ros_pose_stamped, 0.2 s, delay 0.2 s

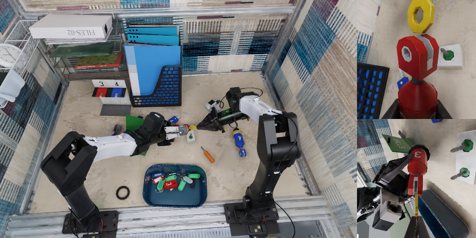R 314 -133 141, -7 90 -44, -17 -44 -88, 3. L 340 -24 85, 55 -57 -61, -80 -13 -59, 41. Camera -148 -19 889, 56 -3 -83, -6 -100 0
right_pose: {position: {x: 0.3143, y: -0.1329, z: 0.1406}, orientation: {x: -0.846, y: 0.055, z: 0.073, w: 0.525}}
right_gripper: {position: 0.0031}
left_pose: {position: {x: 0.3397, y: -0.0237, z: 0.0849}, orientation: {x: -0.609, y: 0.659, z: -0.442, w: 0.007}}
left_gripper: {position: 0.0410}

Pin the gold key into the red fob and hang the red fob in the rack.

right_pose: {position: {x: 0.3143, y: -0.1280, z: 0.1406}, orientation: {x: -0.845, y: 0.052, z: 0.063, w: 0.528}}
right_gripper: {position: 0.0000}
left_gripper: {position: 0.0000}
